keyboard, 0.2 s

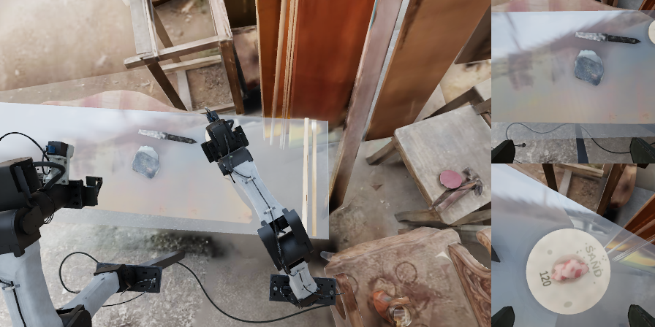R -77 995 278, -21 84 49, 90 -4 44, 91. L -402 750 108, 4 88 47, 100 -1 -7, 92. Camera 1048, 0 98 20, 100 0 0

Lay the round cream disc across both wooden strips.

R> a1 s1
